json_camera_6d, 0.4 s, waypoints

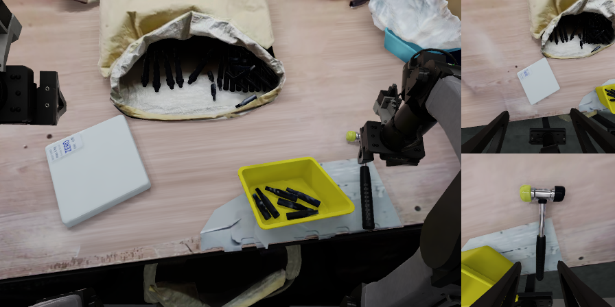R 299 12 697, -3 44 90, 99 11 -2, 56. L -290 -69 480, -3 1 100, 100 0 3, 92. Camera 698, 2 -47 -88
{"right": {"position": [0.299, 0.012, 0.697], "rotation": [0.110, -0.889, 0.445, 0.993, 0.112, -0.022], "gripper": 0.056}, "left": {"position": [-0.290, -0.069, 0.480], "rotation": [-0.004, -1.000, 0.009, 0.999, -0.004, 0.034], "gripper": 0.092}}

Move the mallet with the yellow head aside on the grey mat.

{"right": {"position": [0.300, 0.054, 0.748], "rotation": [0.128, -0.871, 0.474, 0.991, 0.125, -0.037], "gripper": 0.056}, "left": {"position": [-0.290, -0.069, 0.480], "rotation": [-0.004, -1.000, 0.009, 0.999, -0.004, 0.034], "gripper": 0.092}}
